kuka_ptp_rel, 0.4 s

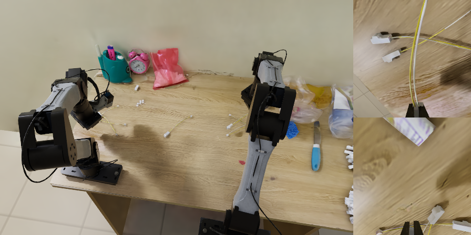R joints -4 135 114 -67 1 36, 461 -168 48, 5 -1 -100, -43 -90 -2, 6. L joints 19 58 30 -53 -1 51, 137 345 58, 14 11 -99, -30 -94 -14, 6. Camera -244 -178 874, 53 25 -81, 43 -90 0

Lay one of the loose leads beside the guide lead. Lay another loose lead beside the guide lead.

R: PTP_REL {A1 0.03, A2 0.59, A3 0.75, A4 -0.53, A5 -0.04, A6 0.06}
R: GRIP(0.2)
L: PTP_REL {A1 0.25, A2 -0.19, A3 -0.12, A4 -0.08, A5 0.04, A6 0.24}
L: GRIP(3.3)
